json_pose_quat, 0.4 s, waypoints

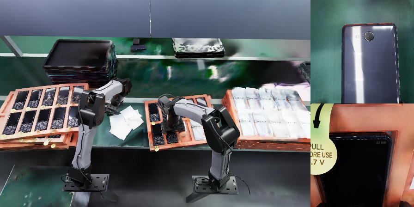R 259 -115 41, -5 -5 -100, 15 -99 4, 72. L 417 264 17, -2 52 -86, 100 -3 -4, 76. Camera -149 -22 903, 57 1 -82, 2 -100 0
{"right": {"position": [0.259, -0.115, 0.041], "rotation": [0.023, 0.997, 0.074, -0.027], "gripper": 0.072}, "left": {"position": [0.417, 0.264, 0.017], "rotation": [0.200, -0.697, -0.665, -0.178], "gripper": 0.076}}

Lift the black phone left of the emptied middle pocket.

{"right": {"position": [0.270, -0.110, 0.037], "rotation": [0.010, 0.997, 0.074, -0.012], "gripper": 0.073}, "left": {"position": [0.425, 0.260, 0.056], "rotation": [0.181, -0.698, -0.668, -0.184]}}
